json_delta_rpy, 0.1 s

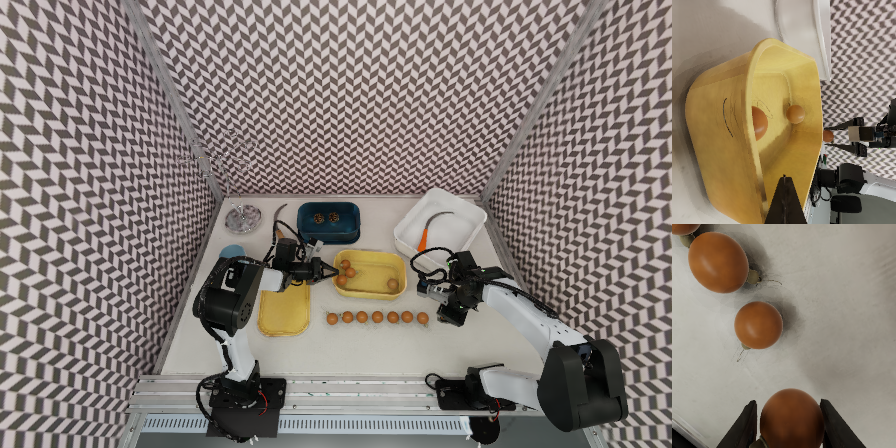R 200 -253 68, 5 12 -99, 85 -52 -2, 39. L 336 74 76, 16 -93 -32, -17 -34 92, 0. Camera -111 64 882, 63 1 -78, 1 -100 0

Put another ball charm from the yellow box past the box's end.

{"right": {"position": {"x": 0.4, "y": -0.3, "z": -4.7}, "rotation": {"roll": -0.2, "pitch": 0.2, "yaw": 0.0}, "grip": 0.36}, "left": {"position": {"x": 0.0, "y": -0.3, "z": 0.0}, "rotation": {"roll": 0.0, "pitch": 0.0, "yaw": -0.2}}}
